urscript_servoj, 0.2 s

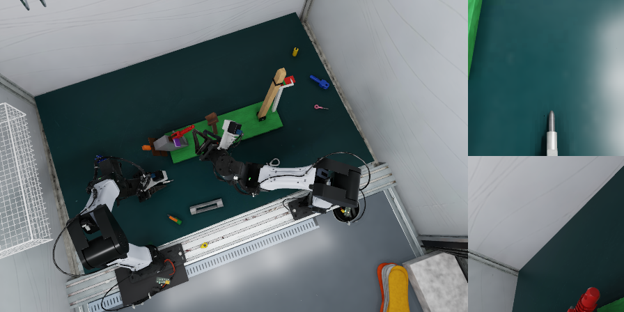R joints 58 92 45 37 41 63, 326 8 206, 95 28 -13, 6 -56 -83, 52. L joints 4 103 48 -40 45 96, 261 205 15, 0 -71 -71, -100 0 0, 30. Camera 9 12 1093, 23 -8 -97, -34 -94 0
servoj([1.0043, 1.6030, 0.7829, 0.6482, 0.7093, 1.1027]) # right
rq_move(110) # right
servoj([0.0736, 1.7897, 0.8383, -0.7032, 0.7818, 1.6835]) # left
rq_move(172) # left

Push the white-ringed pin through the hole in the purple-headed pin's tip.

rq_move(111) # right
servoj([0.0654, 1.7950, 0.8276, -0.6850, 0.8004, 1.6796]) # left
rq_move(170) # left
